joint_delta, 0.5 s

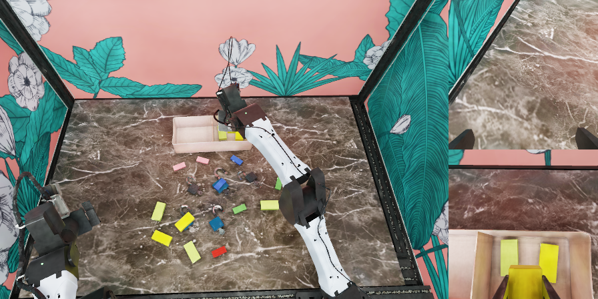R joints 29 147 142 -52 12 24, 564 -43 106, 58 8 -81, 3 -100 -8, 28. L joints 21 46 30 -26 1 0, 247 411 139, 68 31 -67, 41 -91 0, 91. Camera -10 3 920, 49 -2 -87, -3 -100 0

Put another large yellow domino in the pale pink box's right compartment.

R480541495550489496488
